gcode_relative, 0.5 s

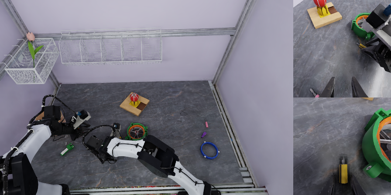R 292 93 18, 65 -12 -75, -18 -98 0, 29. L 316 232 125, 37 -65 -66, -87 -48 -1, 29. Camera -106 -60 888, 63 -1 -78, -2 -100 -1

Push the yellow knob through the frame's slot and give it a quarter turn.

T1 G91 G1 X0.2 Y-0.9 Z-1.1 A0.0 B0.0 C0.0 S25.1
T2 G91 G1 X-0.2 Y0.2 Z-0.3 A0.1 B0.1 C0.1 S29.1
